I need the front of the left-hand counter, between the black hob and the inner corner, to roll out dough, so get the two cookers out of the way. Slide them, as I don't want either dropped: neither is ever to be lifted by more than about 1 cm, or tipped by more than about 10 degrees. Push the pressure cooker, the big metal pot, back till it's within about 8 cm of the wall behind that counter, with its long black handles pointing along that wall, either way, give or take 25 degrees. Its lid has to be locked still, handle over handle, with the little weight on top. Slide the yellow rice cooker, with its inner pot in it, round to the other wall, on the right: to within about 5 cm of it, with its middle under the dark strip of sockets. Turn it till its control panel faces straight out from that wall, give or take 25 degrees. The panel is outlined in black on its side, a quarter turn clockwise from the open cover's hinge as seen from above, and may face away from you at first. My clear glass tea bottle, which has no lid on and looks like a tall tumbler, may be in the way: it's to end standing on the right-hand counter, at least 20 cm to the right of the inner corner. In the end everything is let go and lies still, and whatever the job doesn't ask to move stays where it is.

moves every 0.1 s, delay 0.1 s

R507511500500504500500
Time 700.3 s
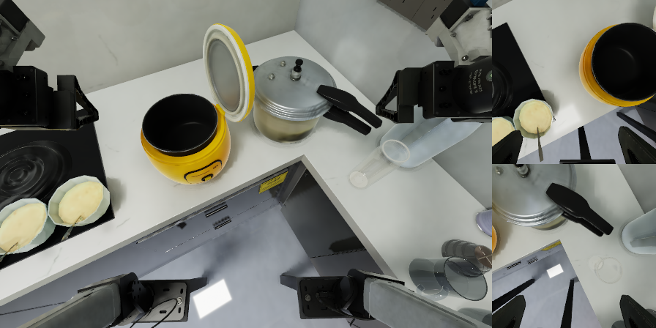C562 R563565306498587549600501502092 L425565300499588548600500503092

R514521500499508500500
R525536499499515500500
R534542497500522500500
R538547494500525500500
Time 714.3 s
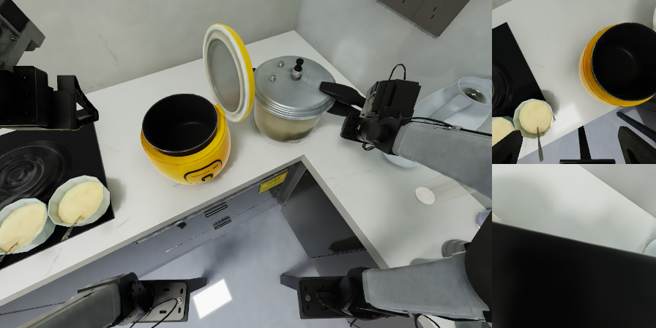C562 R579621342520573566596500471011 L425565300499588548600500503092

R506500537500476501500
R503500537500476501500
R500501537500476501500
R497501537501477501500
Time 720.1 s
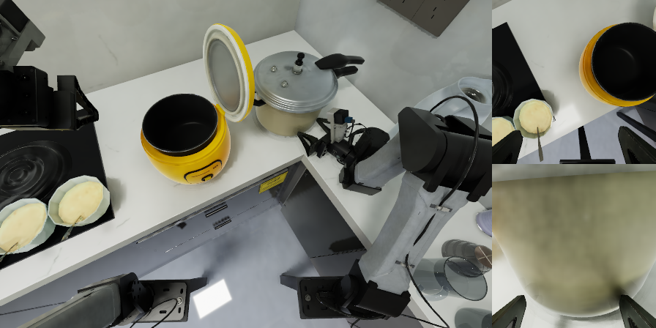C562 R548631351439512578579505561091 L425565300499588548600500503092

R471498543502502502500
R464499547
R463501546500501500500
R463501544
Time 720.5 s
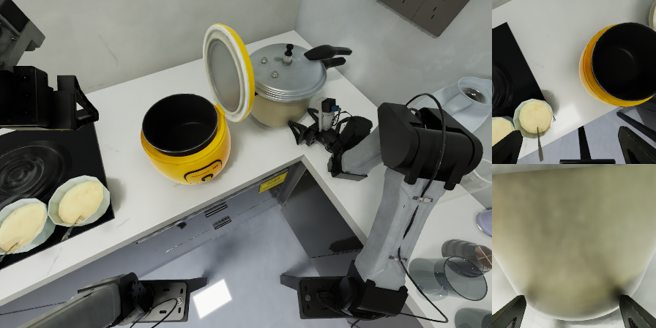C562 R541631362439510579579506561091 L425565300499588548600500503092

R463501543
R463499543
R462499544
R461499544
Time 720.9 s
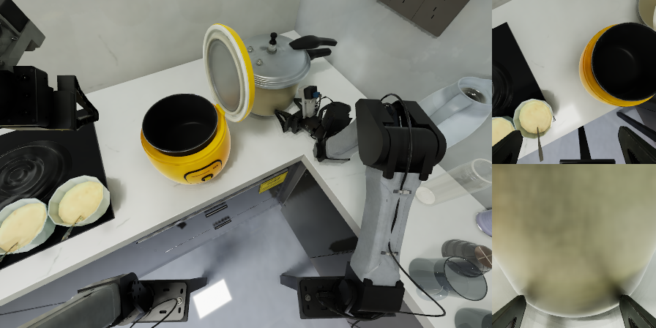C562 R531633375439512578579506561091 L425565300499588548600500503092

R461498543501502500500
R461497543
R460498542501501499500
R460498542
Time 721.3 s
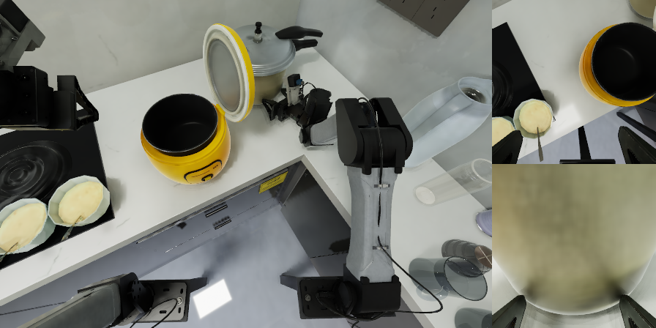C562 R520634391439513578579507561091 L425565300499588548600500503092

R459499541
R459498539
R459496538
R463490532505501500500
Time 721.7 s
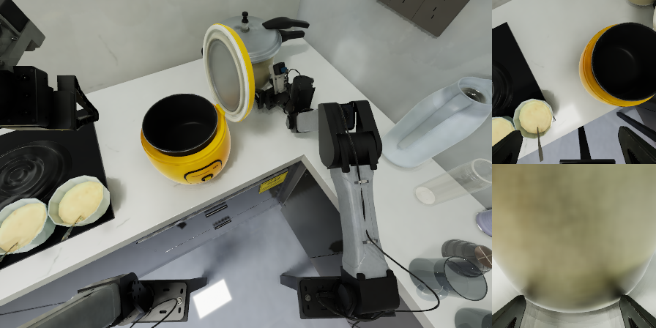C562 R511635402438514577579507561091 L425565300499588548600500503092

R466485525508500501500
R482484507507500501500
R494483492506500501500
R507478471502501500500
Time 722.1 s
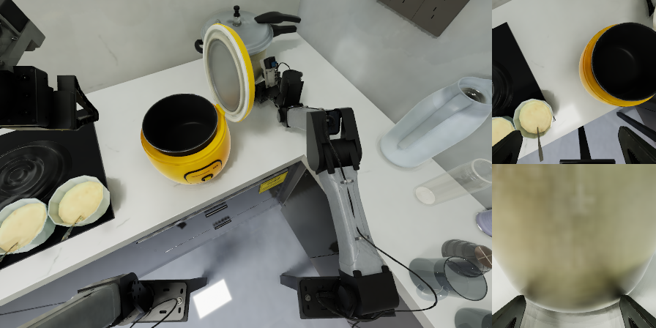C562 R506635409439511578579504561091 L425565300499588548600500503092

R517469457497503499500
R523458445493506498500
R528446442493510496500
R532433443495513495500 L504509504499494500500
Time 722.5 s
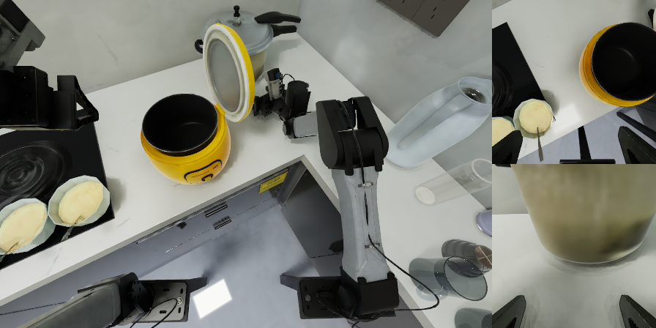C562 R511635387441525577581511558091 L425565300499588548600500503092

R533427445496514495500 L509518508499488500500
R534432444496515494500 L516534514498476499496
R535440442494515493500 L519544516498466499500
R535445441494515493500 L519548516497457500476
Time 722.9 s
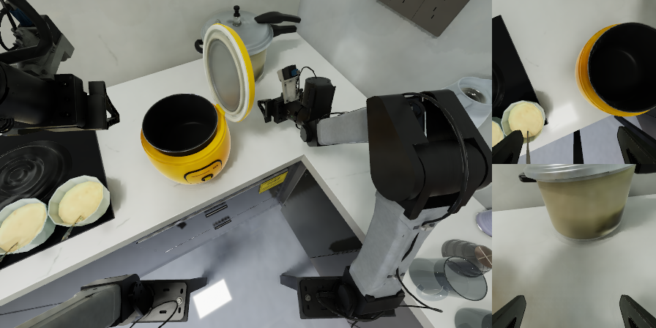C562 R519620367451539578587513548091 L431574305496589545599499511090

R536444442495515493500 L515549517498452501478
R536445442495516493500 L509542517499456501489
R536446441495516493500 L504533513501462502500
R536447441495515493500 L498515508503474502500
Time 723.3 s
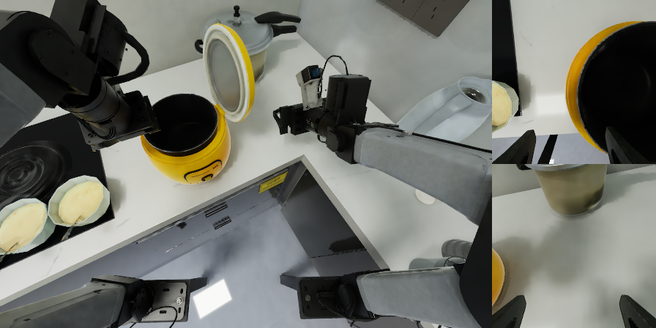C562 R529607343464555575593513534091 L439590310481592534589502545067

R536449441495515493500 L496505504504484502500
R536451441494515493500 L495500502503491502500
R535448444495515493500 L496499502502495502500
R535440447498515493500 L497500501502497502500
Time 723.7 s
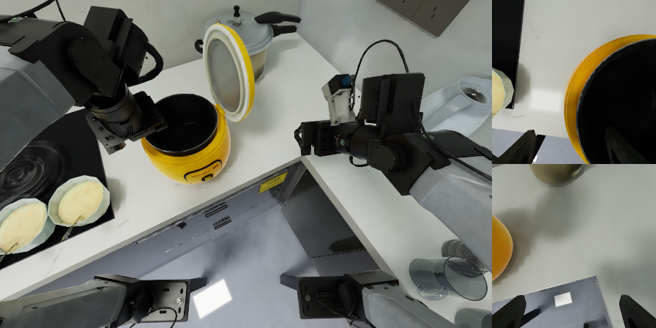C562 R539598318479572565597511519091 L439593312476592532581501559067

R535438447499515493500 L498500501502497502500
R534442448499514493500 L498500501501498502500
R533446450498513492500
R527455461500511493500
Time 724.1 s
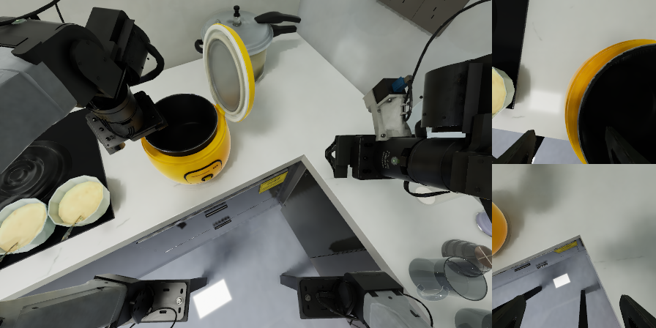C562 R551583293493584554600506503091 L439593312473591533579501561067

R522463471502508494500
R515474486504505495500
R509481495505502496500
R505485500506501496500
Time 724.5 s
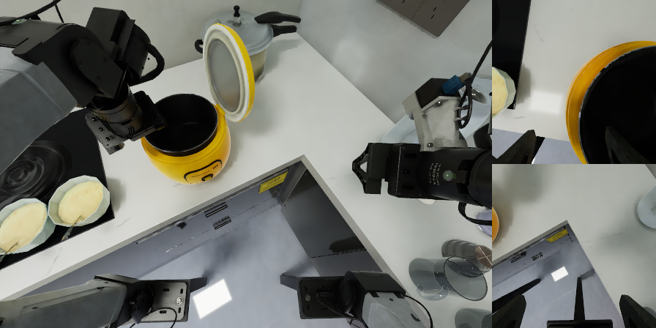C562 R555577286499585552600504496091 L438592312473590533579502561067

R505486500505500496500
R504486500505500496500
R504486500505500497500
R503489500504500497500
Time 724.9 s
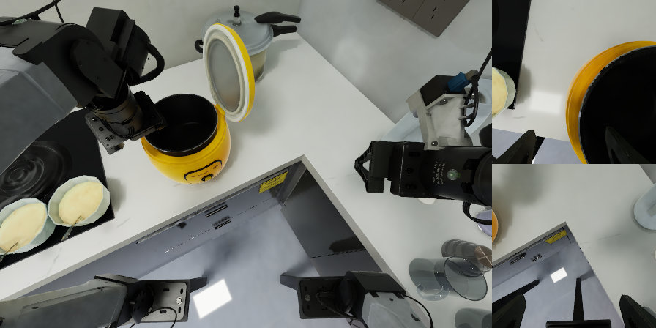C562 R556576286500585553600503495091 L438592312473590533579502561067

R502493499503499498500
R501497499
hold
hold
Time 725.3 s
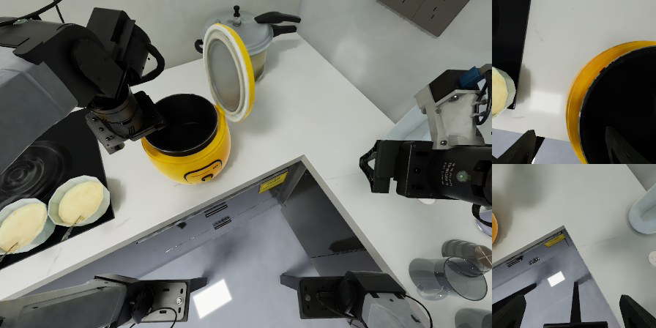C562 R556574286502583556600501496091 L438593312473591533579502561067

hold
hold
L499510502
L498520504
L496532503
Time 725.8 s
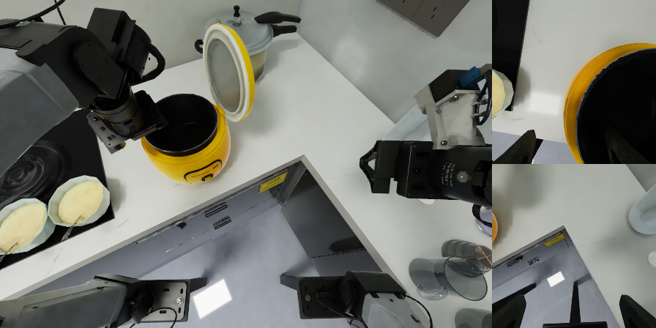C562 R556574286502583556600501496091 L439594313473590534579501561067

L494537502
L494534501497501500500
L493529499497501500500
L492523500
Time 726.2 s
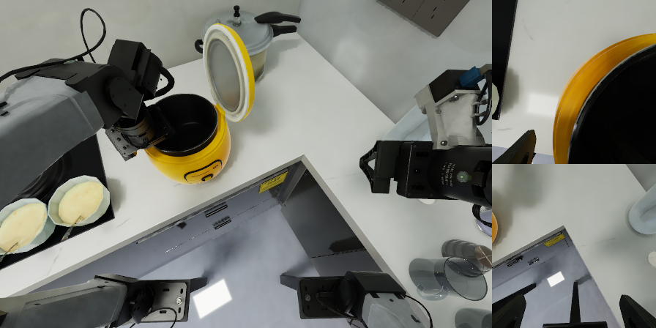C562 R556574286502583556600501496091 L439604315473590535579501561067

L493521500
L495515498
L497508497
L498502497498501499460
